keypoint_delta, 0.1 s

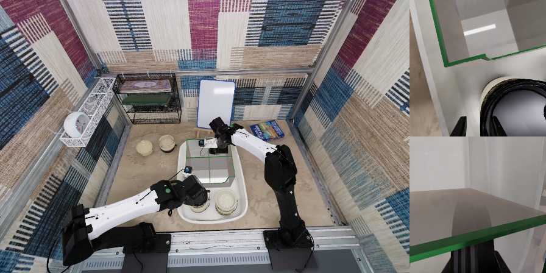R 57 781 572, -17 92 36, -1 -36 93, 26. L -96 761 312, 9 87 48, 97 3 -23, 25. Camera 891, -2 77 64, 100 2 0

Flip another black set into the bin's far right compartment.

R500530505500498498500511476 L501501503510499497501501500
